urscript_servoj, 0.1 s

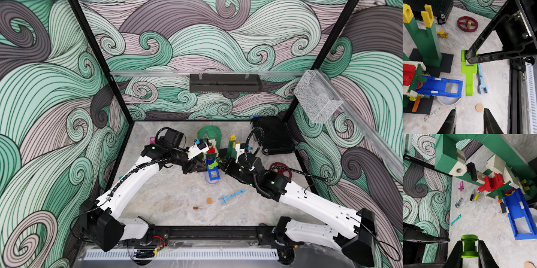R joints 51 65 53 -16 9 67, 250 -30 253, 67 58 -46, 0 -62 -79, 19. L joints -29 77 71 -49 41 29, 235 52 250, 9 -79 -61, -95 -24 18, 31. Camera -126 57 887, 64 0 -76, 0 -100 0
servoj([0.8963, 1.1294, 0.9196, -0.2823, 0.1520, 1.1772]) # right
rq_move(204) # right
servoj([-0.5013, 1.3420, 1.2459, -0.8482, 0.7132, 0.4976]) # left
rq_move(170) # left

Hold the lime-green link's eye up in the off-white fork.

rq_move(255) # right
servoj([-0.4986, 1.3432, 1.2479, -0.8465, 0.7172, 0.4926]) # left
rq_move(167) # left
